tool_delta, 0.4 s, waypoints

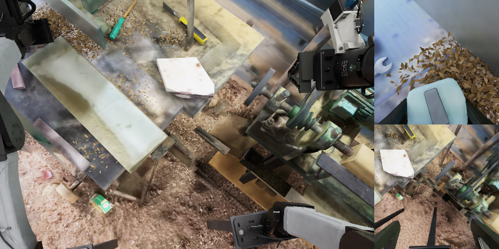R 287 422 273, -8 89 44, 99 2 14, 92. L -408 703 564, -15 69 71, 98 0 21, 66. Camera 729, 8 93 35, 100 -9 0

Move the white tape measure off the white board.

R500500500 L499496502500500500459
